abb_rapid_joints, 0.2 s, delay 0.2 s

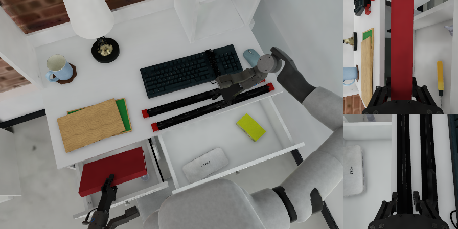R joints 67 68 -81 -85 34 3 69, 394 -257 65, -1 64 -77, 100 1 0, 29. L joints -33 92 113 -127 20 16 40, 247 237 2, 78 -42 -46, -51 0 -86, 33. Camera 105 44 1028, 30 -11 -95, -34 -94 0
T_ROB_R: MoveAbsJ [67.0,68.4,-81.4,-85.5,33.8,2.8,68.7], vmax, fine, tool0;
T_ROB_R: g_MoveTo 29.3;
T_ROB_L: MoveAbsJ [-32.9,92.4,112.9,-126.7,20.4,16.4,39.7], vmax, fine, tool0;
T_ROB_L: g_MoveTo 32.8;

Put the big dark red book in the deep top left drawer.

T_ROB_R: g_MoveTo 28.5;
T_ROB_L: MoveAbsJ [-37.0,87.8,108.6,-121.5,14.0,12.1,29.0], vmax, fine, tool0;
T_ROB_L: g_MoveTo 17.2;
